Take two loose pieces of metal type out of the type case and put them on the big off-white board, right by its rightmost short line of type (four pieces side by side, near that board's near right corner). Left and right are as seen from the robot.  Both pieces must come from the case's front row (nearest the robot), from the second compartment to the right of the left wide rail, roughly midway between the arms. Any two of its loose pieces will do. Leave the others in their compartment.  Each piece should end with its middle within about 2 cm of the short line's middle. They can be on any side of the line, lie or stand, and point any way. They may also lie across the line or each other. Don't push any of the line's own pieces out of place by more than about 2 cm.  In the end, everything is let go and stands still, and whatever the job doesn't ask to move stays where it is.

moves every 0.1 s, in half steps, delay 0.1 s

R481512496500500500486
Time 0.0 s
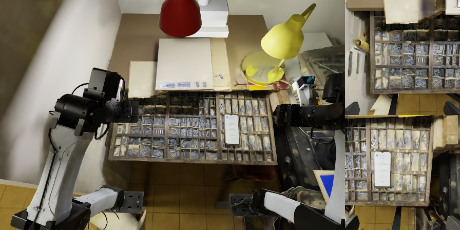C563 R597638323499589546600502500094 L454636325502587548600498499095

R463524490500500500486
R438538483500500500470
R425540480502502500478
R415546479500506500460
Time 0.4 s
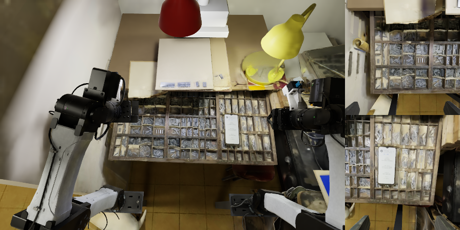C563 R588644320496590544600502504060 L454636325502587548600498499095

R409552480496510502471
R399562479492514503471
R395568477490516503487
R391572476492518501493
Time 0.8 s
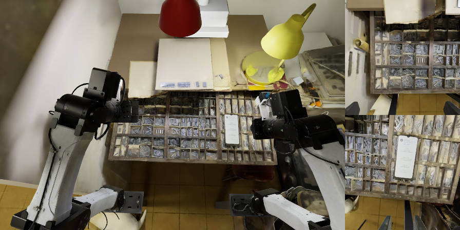C563 R569655315494592538600502509019 L454636325502587548600498499095

R391574477492520501500
R389576480490522501500
R389576482490522503500
R387576480492520503500
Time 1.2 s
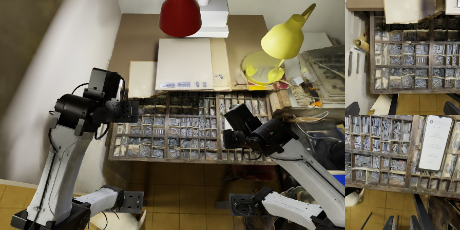C563 R551666310495595532600502508019 L454636325502587548600498499095

R385576478492518503500
R385582480490516503500
R388590484490516503500
R401598493492514505500
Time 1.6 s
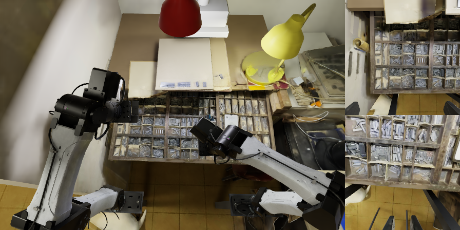C563 R532680305497597525600502506019 L454636325502587548600498499095

R407604498495512507500
R428604504497510506500
R443606508498508504500
R461594510500506504500
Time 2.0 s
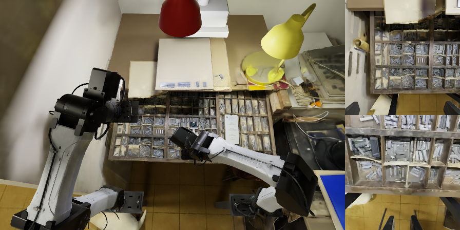C563 R518697305496598522600503502019 L454636325502587548600498499095

R471584513
R481566512
R485554510
R493538507
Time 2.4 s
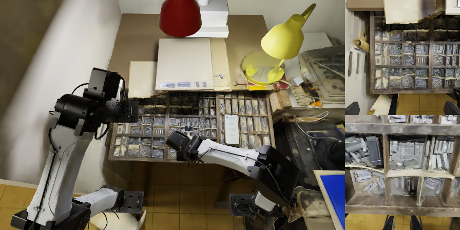C563 R514709307495597522600505500019 L454636325502587548600498499095

R498528502
R504518500
R508514495
R509514493497500494500
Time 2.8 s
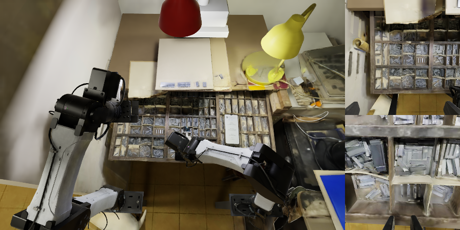C563 R512712308493597523600507500019 L454636325502587548600498499095

R511514493495500492500
R513514493495500492500
R513514493495500492500
R511512491497500494500
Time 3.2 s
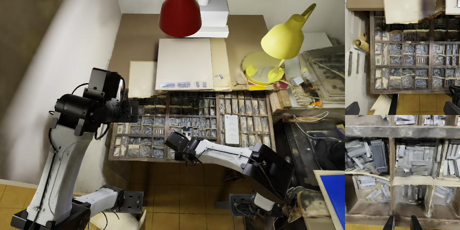C563 R512712308493597523600507500019 L454636325502587548600498499095

R511510493497500494500
R513510493497500494500
R513510493497500492500
R513510491497500492500
R513510493495500492500
R513510495497500492500
R513510495497500494500
R511510493497500494500
R513510493497500494500
R512518495497500492500
R510528497497500492500
R508538501497500492500
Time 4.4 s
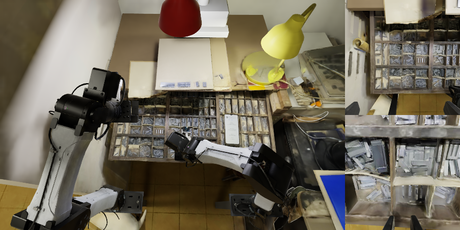C563 R512713308493597523600507500019 L454636325502587548600498499095

R508546503497500492500
R509546505497500494500
R511544505497500494500
R511538505
